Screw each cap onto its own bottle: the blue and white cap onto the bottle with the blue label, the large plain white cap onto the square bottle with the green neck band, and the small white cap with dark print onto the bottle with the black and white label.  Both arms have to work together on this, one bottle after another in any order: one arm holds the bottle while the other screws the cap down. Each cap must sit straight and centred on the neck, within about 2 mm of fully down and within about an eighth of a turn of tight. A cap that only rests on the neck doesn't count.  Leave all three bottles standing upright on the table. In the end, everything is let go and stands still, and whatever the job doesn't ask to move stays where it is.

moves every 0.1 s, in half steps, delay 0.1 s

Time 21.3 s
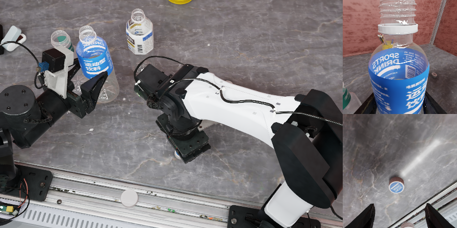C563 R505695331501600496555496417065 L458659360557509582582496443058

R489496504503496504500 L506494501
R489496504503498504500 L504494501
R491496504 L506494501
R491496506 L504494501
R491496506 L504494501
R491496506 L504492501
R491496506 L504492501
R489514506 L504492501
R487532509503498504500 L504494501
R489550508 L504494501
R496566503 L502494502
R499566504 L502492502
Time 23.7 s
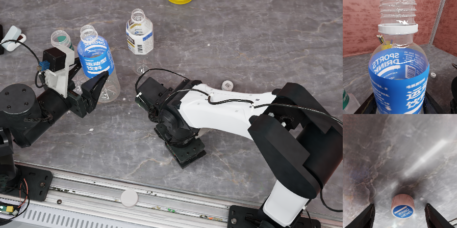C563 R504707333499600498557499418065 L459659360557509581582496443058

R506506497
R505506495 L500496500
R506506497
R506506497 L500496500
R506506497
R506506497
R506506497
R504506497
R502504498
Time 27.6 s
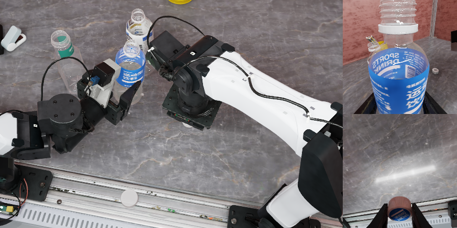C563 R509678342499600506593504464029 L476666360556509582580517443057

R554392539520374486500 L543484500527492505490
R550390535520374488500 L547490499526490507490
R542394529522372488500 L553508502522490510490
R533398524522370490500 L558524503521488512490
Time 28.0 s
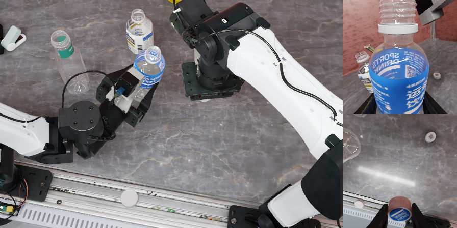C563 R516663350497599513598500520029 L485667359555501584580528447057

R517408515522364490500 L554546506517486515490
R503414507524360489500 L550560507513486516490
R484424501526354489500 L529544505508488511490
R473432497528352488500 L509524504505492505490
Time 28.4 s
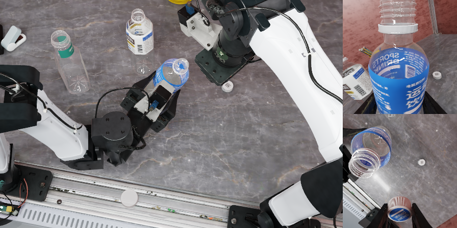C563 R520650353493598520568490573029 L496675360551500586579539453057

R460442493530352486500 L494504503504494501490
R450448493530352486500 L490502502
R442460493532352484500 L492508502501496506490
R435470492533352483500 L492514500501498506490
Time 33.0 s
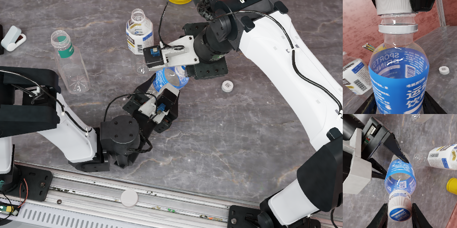C563 R505656359469592522484472595029 L495678362545500589580544460057

R490496510455626541500 L507486493501506494490
R490496510455628541500 L507486493501506494490
R490496510455628539500 L507486493501506494490
R490492512455628539500 L507484493502506491490
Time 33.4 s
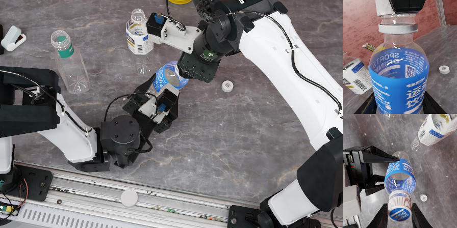C563 R505656360469593520545495589029 L495679362545501590580544460057

R490492512457628539500 L507484493502506491490
R492492514457628539500 L507488493501506494490
R494494513456628537500 L505490493501506496490
R495494515458628537500 L503492495501504496490
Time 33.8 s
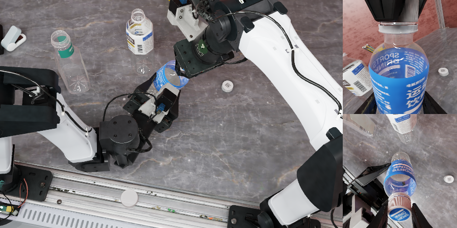C563 R505656360467593518586522545029 L495678362545500589581543459057

R497478507472598515500 L503492495
R500462498485566497500 L503492495
R504466501494538489500 L503492495
R507480503498524492500
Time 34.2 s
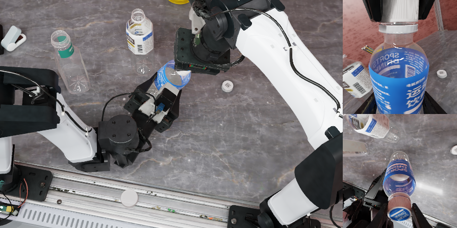C563 R505654359470594518595530500029 L496676361547498588581540458057

R509490504499516496500 L499508496
R507492505502510498500 L498510498499500506490
R505492507504506497500 L496510499499500506490
R505492507504506497500 L494510499499498506490
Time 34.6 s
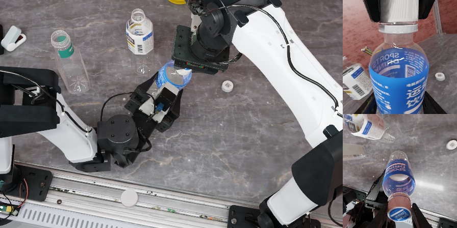C563 R505654358473595517596529493029 L497676361548497588581539457057

R505492507504504497500 L494510501499498506490
R503490507504504499500 L494510501499498506490
R503490507506504499500 L494510501499498506490
R503490507506504499500 L494510501499498506490
R503490507506504499500 L494510501499498506490
R503492507504504497500 L494510501499498506490
R503492507504504497500 L494508501499498506490
R503490507506504499500 L494508501499498506490
R503490507506504499500 L494508501
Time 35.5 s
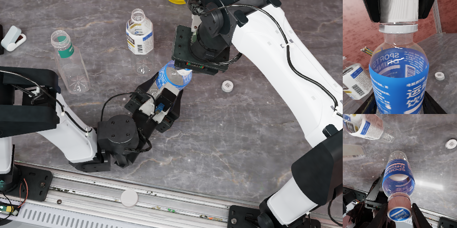C563 R505654358473595517596528492029 L497676361548497588581540457057

R503490507506502499500 L494508501
R503488507506502499500 L496508501
R503490507506502499500 L496508501
R503488507506502499500 L494508501
R503488507506502499500 L496506501
R503488507506504499500 L496506501
R503488507506504499500 L496508501
R503488507495538507500 L496508501
R503488507485574515500 L496508501
R502488508476604523500 L496506501
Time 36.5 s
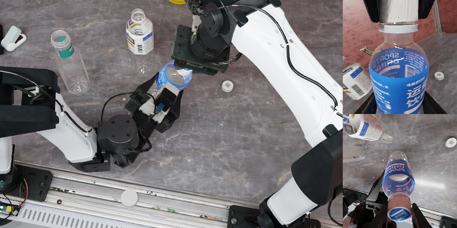C563 R506654358473595517595529485029 L497676361548498588581539456057

R502488508473620528500 L494506501
R502488508469628528500 L494506501
R502488508469632530500 L492506502
R502488508478598523531 L492506502501498506490
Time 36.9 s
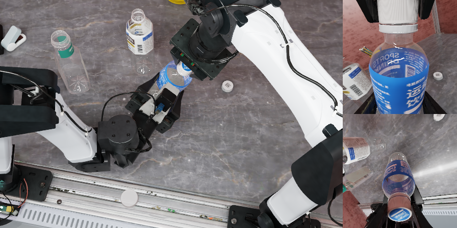C563 R506654358472594517570532437030 L497676361549498587581539455057

R504488509489566514531 L492506502501496506490
R502488510497536507518 L492504502
R502488510501520504500 L492504502
R502488508504510501500 L494502501
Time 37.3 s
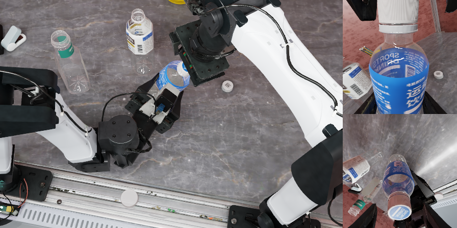C563 R506654358472594518544529415060 L497677361549498587580540456057

R502488508504506501500 L494502501
R505474505506504499500 L494502501
R510458500506504499500 L494502501
R516436497506502501500 L494502501
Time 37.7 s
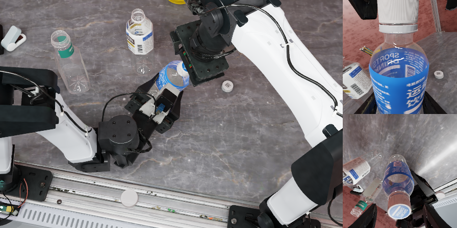C563 R506653358472594518541529414060 L497677361548498588581540456057

R521426492506502499500 L496502501
R524422485
R527424483
R535450501507492493500 L504480501495498487490
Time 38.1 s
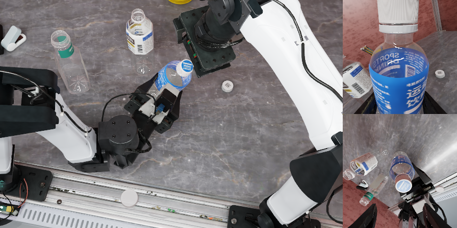C563 R507642356471593521540532414060 L496677361548499588581541457057

R541476523514484489500 L511460502490496471490
R545510556524468479500 L523458502479494455490
R541526588533454471500 L535462501471494442490
R532540604534444467500 L532510496467496453490
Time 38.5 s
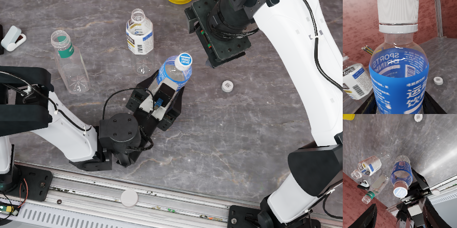C563 R513639360473593523548534419060 L498672361546497589586529457057

R521546612536440467500 L522556490465498468490
R516536595534446473500 L510584490472498483490
R513522577530454478500 L505598493478498494490
R509504559526466485500 L502580498487498498490
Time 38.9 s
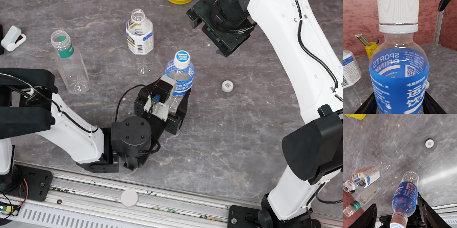C563 R517648372479594526571533437060 L501677359545503589589509455057

R507498548522476490500 L500554500491498498490
R504496534517484493500 L502520502497498493490
R505494526513490495500 L506506501496500491490
R504492522511496496500 L508504500498500492490
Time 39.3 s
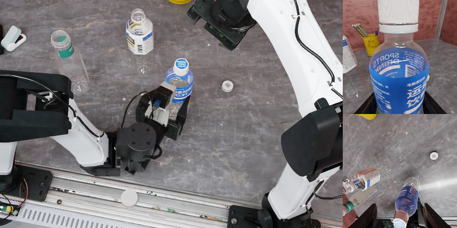C563 R518649376480593529579533448060 L501683359544505590589506456057

R504492520510498498500 L508506500499500494490
R503494518510500498500 L506506501
R503494518510500498500 L506508501
R503492518508500498500 L506508501
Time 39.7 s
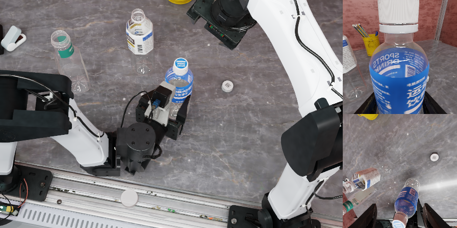C563 R518649377480593530580533450060 L501682359544505590590505456057

R503490518510500498500 L506508501
R503490518510500498500 L506510501
R503490518510500498500 L506510501
R503490516510498498500 L506510501
R503490516510498498500 L506510501
R503490514508500498500 L506510501
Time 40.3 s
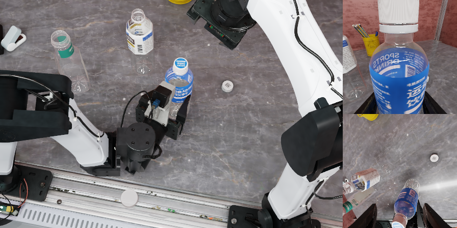C563 R518649377480593531580533450060 L501683359544505590590505456057

R502492512506500499500 L506506501
R502492512506500499500 L506504501
R502492512506500501500 L504504501
R502490512506500501500 L502504502
